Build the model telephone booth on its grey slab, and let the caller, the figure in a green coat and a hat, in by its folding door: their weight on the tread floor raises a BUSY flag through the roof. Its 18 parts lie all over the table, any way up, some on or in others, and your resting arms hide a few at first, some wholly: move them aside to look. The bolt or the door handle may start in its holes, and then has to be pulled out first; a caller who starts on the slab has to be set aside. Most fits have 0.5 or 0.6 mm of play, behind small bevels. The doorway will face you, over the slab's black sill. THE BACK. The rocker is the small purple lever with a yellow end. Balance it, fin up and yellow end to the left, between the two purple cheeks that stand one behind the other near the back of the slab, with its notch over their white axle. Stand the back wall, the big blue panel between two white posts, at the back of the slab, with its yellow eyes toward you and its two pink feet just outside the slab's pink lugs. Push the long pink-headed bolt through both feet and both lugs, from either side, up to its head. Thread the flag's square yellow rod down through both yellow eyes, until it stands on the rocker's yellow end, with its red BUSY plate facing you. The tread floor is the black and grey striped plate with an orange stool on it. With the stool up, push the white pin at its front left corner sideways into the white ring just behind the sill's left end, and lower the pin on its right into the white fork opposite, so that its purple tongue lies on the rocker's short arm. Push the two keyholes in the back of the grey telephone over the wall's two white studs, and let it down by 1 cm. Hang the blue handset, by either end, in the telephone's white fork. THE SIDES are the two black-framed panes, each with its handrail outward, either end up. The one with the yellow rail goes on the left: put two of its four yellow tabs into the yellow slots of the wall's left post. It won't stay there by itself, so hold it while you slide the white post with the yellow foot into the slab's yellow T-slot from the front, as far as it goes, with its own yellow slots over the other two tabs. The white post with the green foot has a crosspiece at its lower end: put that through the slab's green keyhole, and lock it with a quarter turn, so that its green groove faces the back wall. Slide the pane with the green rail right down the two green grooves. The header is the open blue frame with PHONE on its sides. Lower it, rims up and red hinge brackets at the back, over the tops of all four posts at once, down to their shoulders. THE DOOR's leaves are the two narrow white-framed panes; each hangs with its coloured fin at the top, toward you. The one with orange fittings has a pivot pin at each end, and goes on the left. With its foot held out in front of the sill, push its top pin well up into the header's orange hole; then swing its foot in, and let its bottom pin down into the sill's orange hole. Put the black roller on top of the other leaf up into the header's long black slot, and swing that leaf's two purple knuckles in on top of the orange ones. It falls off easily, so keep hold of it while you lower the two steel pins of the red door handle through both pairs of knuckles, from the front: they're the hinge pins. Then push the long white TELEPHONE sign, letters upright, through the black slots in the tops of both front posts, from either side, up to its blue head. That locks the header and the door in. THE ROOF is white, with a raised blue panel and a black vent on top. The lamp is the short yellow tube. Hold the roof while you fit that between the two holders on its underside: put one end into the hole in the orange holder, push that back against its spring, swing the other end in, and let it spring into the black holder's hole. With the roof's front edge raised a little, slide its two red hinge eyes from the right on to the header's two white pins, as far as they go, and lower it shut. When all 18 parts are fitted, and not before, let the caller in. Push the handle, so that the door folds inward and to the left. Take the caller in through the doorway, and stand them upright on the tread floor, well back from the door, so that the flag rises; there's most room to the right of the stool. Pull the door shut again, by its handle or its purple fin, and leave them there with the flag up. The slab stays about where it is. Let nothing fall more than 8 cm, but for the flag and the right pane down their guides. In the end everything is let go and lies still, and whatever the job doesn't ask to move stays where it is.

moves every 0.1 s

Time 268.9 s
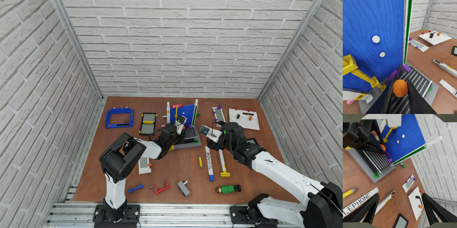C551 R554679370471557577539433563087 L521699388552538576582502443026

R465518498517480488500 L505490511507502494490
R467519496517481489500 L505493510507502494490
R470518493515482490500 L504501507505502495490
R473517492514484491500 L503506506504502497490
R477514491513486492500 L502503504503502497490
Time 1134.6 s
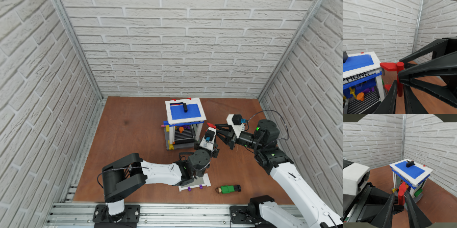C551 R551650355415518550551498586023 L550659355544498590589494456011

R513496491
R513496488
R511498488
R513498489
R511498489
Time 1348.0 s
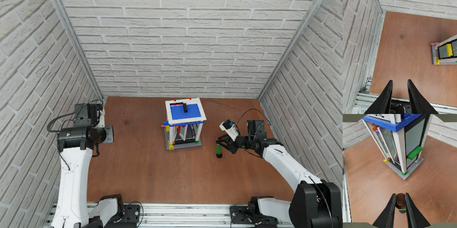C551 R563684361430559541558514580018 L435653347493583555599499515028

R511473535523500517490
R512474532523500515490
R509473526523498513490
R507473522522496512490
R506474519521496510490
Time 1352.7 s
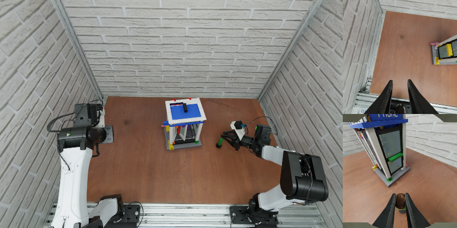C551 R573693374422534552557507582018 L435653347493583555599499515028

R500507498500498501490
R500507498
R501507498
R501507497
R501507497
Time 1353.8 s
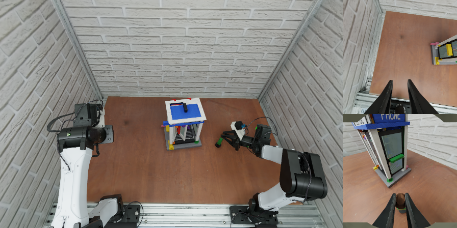C551 R573693374420532551555505583018 L435653347493583555599499515028

hold
hold
hold
R500500500500500500523
R500500500500500500523
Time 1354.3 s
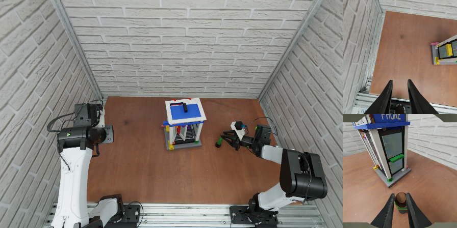C551 R573693374420532551555505584031 L435653347493583555599499515028

R500500500500500500517
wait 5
R503496499
R506493497
R511486493
R514478489
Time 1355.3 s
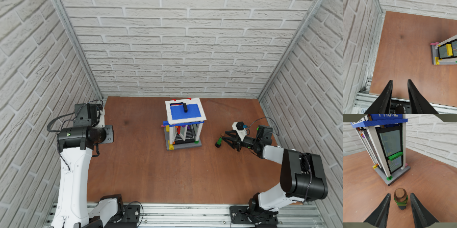C551 R576693373421533552556507582039 L435653347493583555599499515028

R514471488
R512472486
R505482488500497501500
R500490490499497502500
R496494493499497502500
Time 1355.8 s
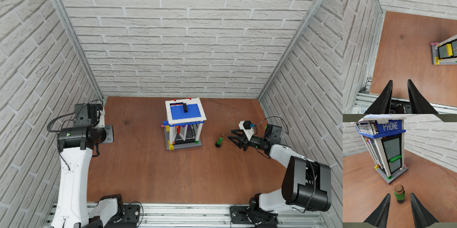C551 R580687371421533552557505582039 L435653347493583555599499515028

R497493495
R498492497
R498491497
R499491499
R499493500
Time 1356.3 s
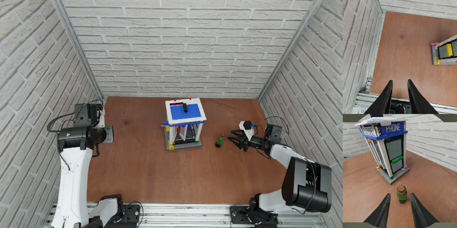C551 R580686370420532551555506583039 L435653347493583555599499515028

R500496500
hold
hold
hold
hold
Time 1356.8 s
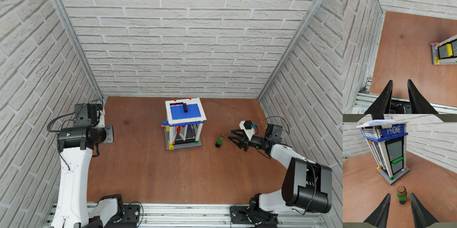C551 R580685370420531551555506583039 L435653347493583555599499515028

R504503501493505498500 L503490501499498502512
R507506502486509497500 L506480503499497505512
R510506503483512495500 L512471511502499506507
R511506504482514495500 L514469518505500506500
R511508502481514495500 L515471520506500506500
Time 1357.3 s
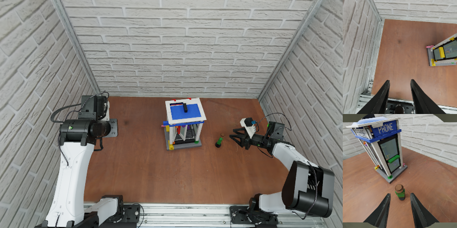C551 R582684371426540554562512577039 L441644351491581558599503511040

R509509501484512496500 L510478517505499505500
R509507501484512495500 L513481520507500504500
R509505500484513495500 L516482524508501504500
R510501500484514494500 L523479532511504503500
R508501500487512495500 L518480531511503502500
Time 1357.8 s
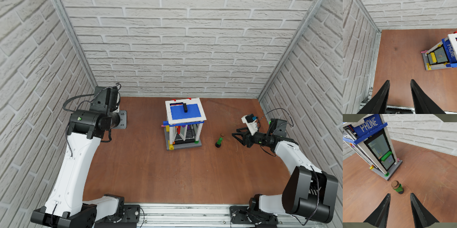C551 R586683371435551556573519566039 L450638358492576565600507504040

R508501498487512495500 L519482531511503502500
R509501497486513494500 L524483532512503502500
R510498496485514494500 L531482536513505502500
R509498497488513494500 L525485532512503501500
R510499495488514494500 L525485531512502500500
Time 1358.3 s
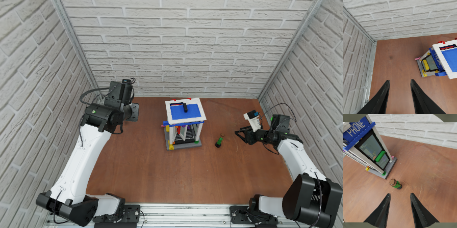C551 R589679370446561558581521554039 L460635368497569572600509496040

R511499492487514494500 L529484529513503500500
R513496492487516493500 L536485531514504500500
R511496494489513494500 L530487528512503500500
R512496491489514494500 L530488527512502499500
R513497489489515494500 L533490525512502499500
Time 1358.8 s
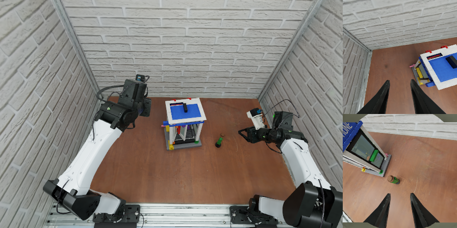C551 R592675368458570557589521540039 L473633375502561579599510489040

R514494487489516493500 L540491525512503499500
R512494489491514494500 L533493522510502499500
R513493488491515493500 L533496521510502498500
R514494486490516493500 L536496519511502498500
R516491483490517492500 L543496518511503498500
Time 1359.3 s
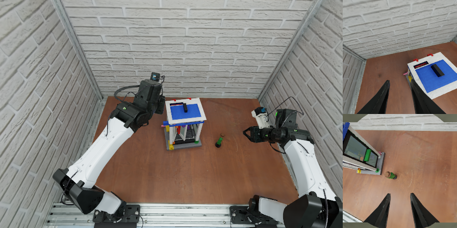C551 R596670363472578556595517524039 L488632380510552585598510482040

R514493486492515493500 L536499516509502498500
R515492484493515493500 L536501515509502498500
R515492482492515493500 L537500512510502497500
R517489480493517492500 L544500510510503497500
R514492485494513493500 L534501509508502498500
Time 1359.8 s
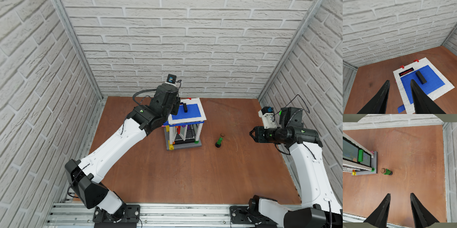C551 R600664357486582555599512508039 L504632383517544588597510476040

R513492484495513493500 L534503508508501498500
R514491483495513493500 L535503506508501497500
R515487481496514492500 L543504503509503497500
R512490486497512494500 L534505504507502497500
R511491488498511494500 L533506502507501497500
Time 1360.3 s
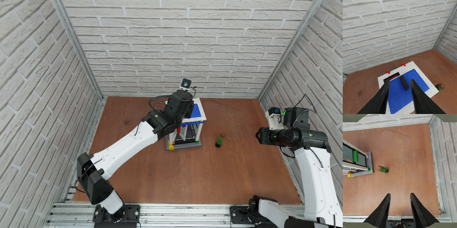C551 R603658351497584554600506497039 L518634382524538590595509471040

R511493489498510495500 L535505500508501496500
R511491489499510494500 L542505497509502496500
R509492492500508495500 L533506498507502497500
R507492495501506495500 L532507498507502496500
R506492499501505496500 L532507495508502496500
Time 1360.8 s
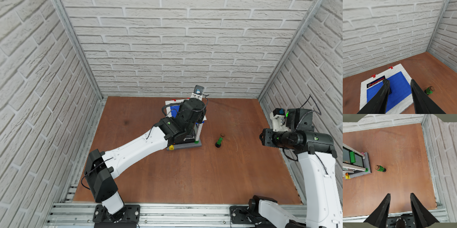C551 R605655347503584554600503490039 L531636379530530590594507466040

R505490501502504497500 L539508492508502495500
R505492502502504497500 L533508493507502496500
R504496502501503497500 L532510491506502496500
R504499502500503497500 L530511490507502495500
R504500503500503497500 L534512487507502495500
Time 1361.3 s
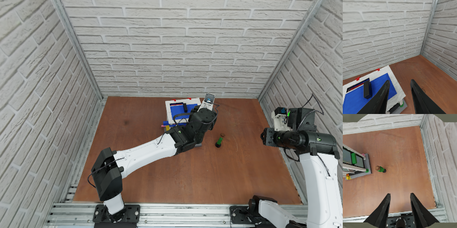C551 R605653346504583556599502490039 L543639374537522590592505461040

R505499503501503497500 L539515482507504494500
R505500503501503498500 L541516480507505493500
R504499503501503498500 L534513483507504492500
R503500503 L531517489508504491500
R502500503 L529523493508503490500
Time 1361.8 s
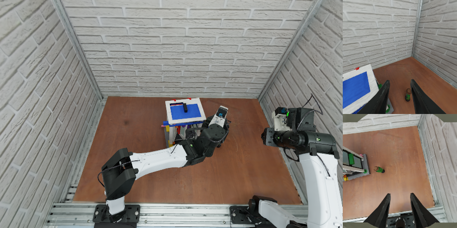C551 R606652346507583555599500488039 L557646365546513588589501454040

R501500503 L528526495507503490500
R500500502 L526532494507504491500
L523533493507504490500
L520533493507505490500
L517535492507505490500
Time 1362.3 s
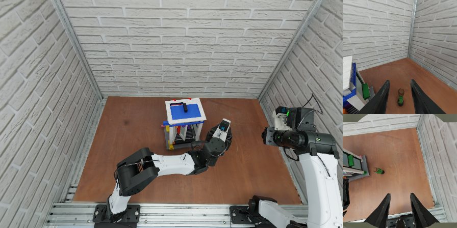C551 R606652347507582556599500487039 L565662364550505586587497450040

L513536491507506491500
L511537489507506491500
L509524491506505492500
L505525491505505493500
L502527490505506494500
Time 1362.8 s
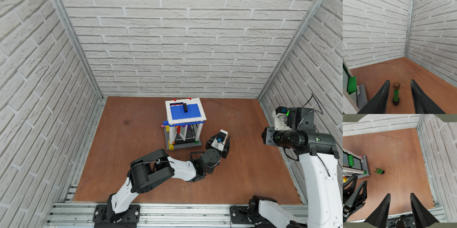C551 R606652347507582556599500487039 L568675361554498584584494446040

L500537490504506496500
L501535491503505498500
L498536494502504500500
L496534497502504501500
L494535498502504502500
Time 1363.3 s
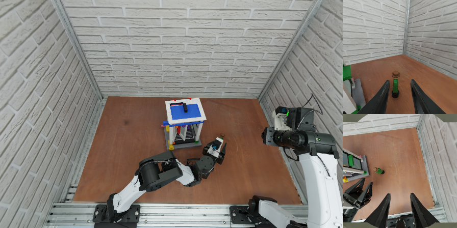C551 R606652347507582556599500487039 L566688359558496582581494442040

L496539502500504504500
L498535506500503504500
L499529510500501503500
L499524510500501503500
L501518507
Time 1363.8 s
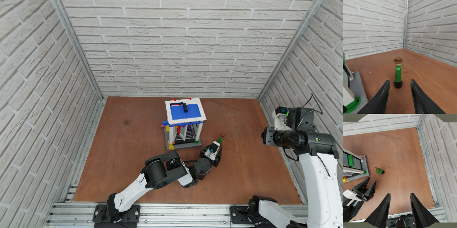C551 R606652347507582556599500487039 L565700361559502581581498441041

L504511508
L505508509501500500500
L505509509
L504510509
L504513509
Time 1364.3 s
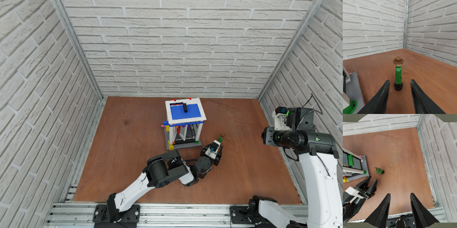C551 R606652347507582556599500487039 L566702363559501581581498441041

L503514509
L503512507
L502510504
L502509503
L501509502
L501509502
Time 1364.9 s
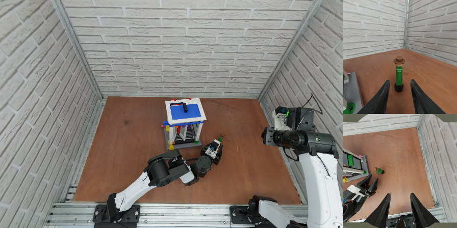C551 R606652347507582556599500487039 L567703365559501581581498441041

L501509502
L501508502
L500503502
hold
L500497500
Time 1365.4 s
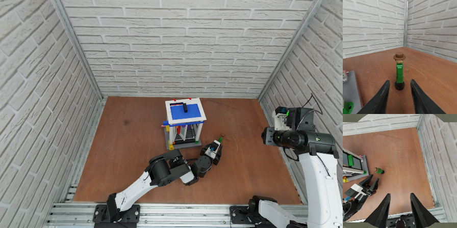C551 R606652347507582556599500487039 L567705365559502580581499441041

L501497500
L501497500
L500498500
hold
hold
hold
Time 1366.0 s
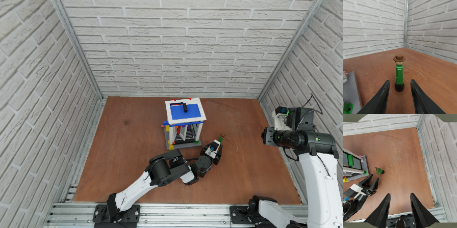C551 R606652347507582556599500487039 L567705365559501580581499441041

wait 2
L502504503500499501500
L504507506500498500500
L506509510
L506511512501497501500
L505510512
L504508511
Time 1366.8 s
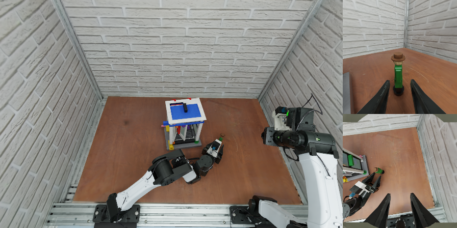C551 R606652347507582556599500487039 L570707368559499581581499441041

L502506508
L502506507
L502507506
L503509506
L502510506
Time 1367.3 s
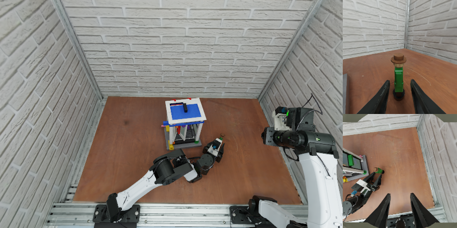C551 R606652347507583556599500487039 L571708370558498582582498442041

L502511507498499502500
L502510507
L502509506
L501508503
L501507501
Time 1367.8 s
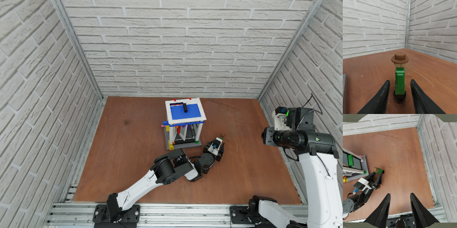C551 R606652347507583556599500487039 L572709372557498582582499443041

L501507501
L501507501
L501507501
L500506501499500502468
L500504501499500501468
L500502501500500501483
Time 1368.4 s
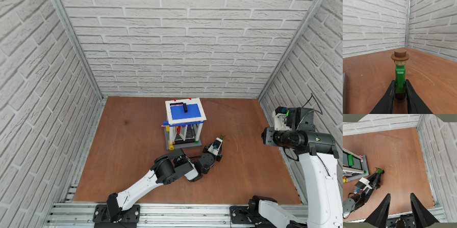C551 R606652347507583556599500487039 L572710372557500582582499443019

L500502500500500501490
L500502500500500501490
L500502500500500500490
hold
hold
hold
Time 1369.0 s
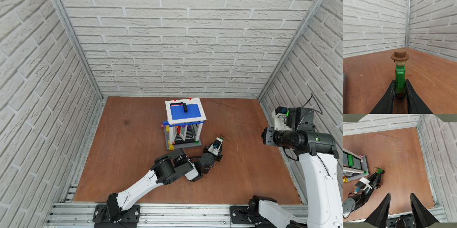C551 R606652347507583556599500487039 L572710372557500582582499443019

hold
L499497500499500502490
L499492500
L499485500
L499479500499500503490
L496473500499498502490
L493466499499496500490
L488465499499493498490
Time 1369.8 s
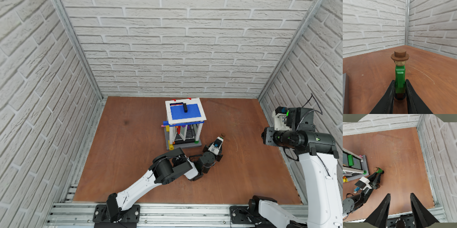C551 R606652347507583556599500487039 L571710372557505582582502443019

L485464498499490496490
L477464494499485494490
L470463490498481493490
L463461484499478493490
L459459479499476493490
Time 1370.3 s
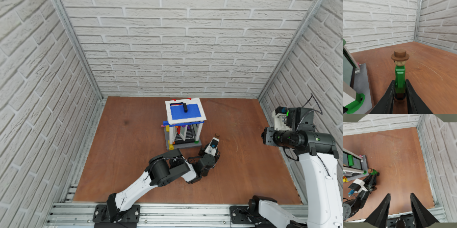C551 R606652347507583556599500487039 L562709369542512590590503457019

L456457478501475492490
L453455479502474492490
L465455487504479490490
L464454488505478489490
L462455487506477489490
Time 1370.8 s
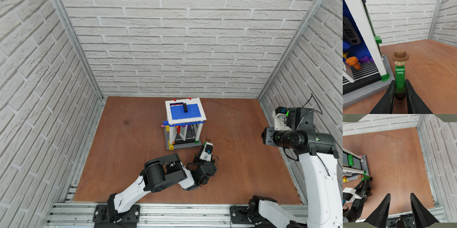C551 R606652347507583556599500487039 L550708363523515596597507476019

L461457485506478489490
L466458485506480489490
L472460488507483489490
L475463490507484490490
L477465491506485491490
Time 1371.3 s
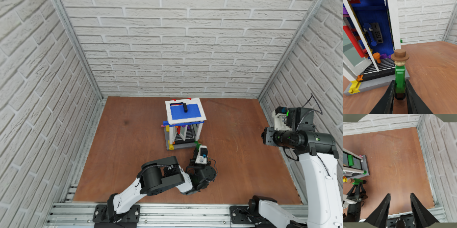C551 R606652347507583556599500487039 L539705358504511599600508495019

L478466491506486491490
L481466491506488491490
L482467492506489491490
L487468495506492490490
L491468498505494490490
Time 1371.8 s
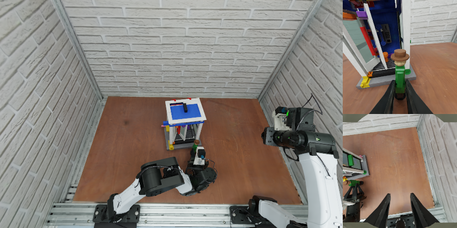C551 R606652347507583556599500487039 L535705357496510599600508503019

L494469503505496489490
L495470507505496489490
L496471508505497489490
L496474510505497491490
L497476509504497491490
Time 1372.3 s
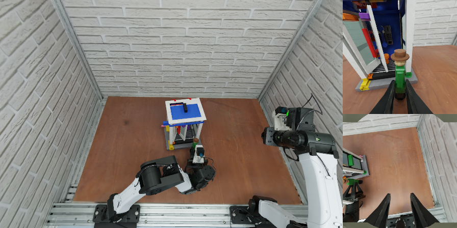C551 R606652347507583556599500487039 L534703359495508600600506504019

L497479507504498492490
L497482507503498493490
L497483507503497494490
L497484506503497494490
L499484504503498494490
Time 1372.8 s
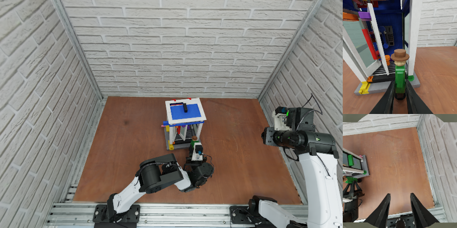C551 R606652347507583556599500487039 L533703362494508599600505506019

L500484502503498494490
L501483501504498494490
L501483500504498494490
L501483500504498494490
L500484500503498494490
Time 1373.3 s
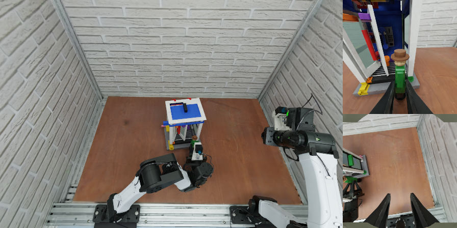C551 R606652347507583556599500487039 L533702362495507600600503505019

L500486500502498495490
L499489500502498496490
L499490500502498497490
L499491499501499497490
L500493499
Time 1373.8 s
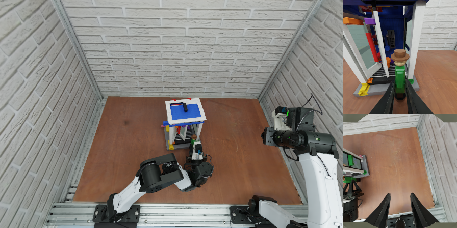C551 R606652347507583556599500487039 L533700363493506600600501507019

L501494499
L501495500
hold
hold
L500503499
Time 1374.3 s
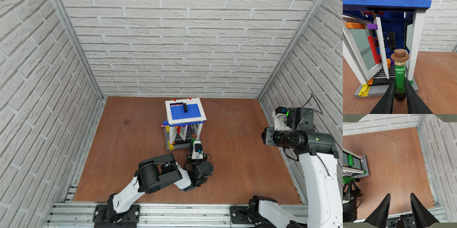C551 R606652347507583556599500487039 L533699363492506600600499508019

L500502500
hold
hold
L500495505503500500490
L500490510505500500490
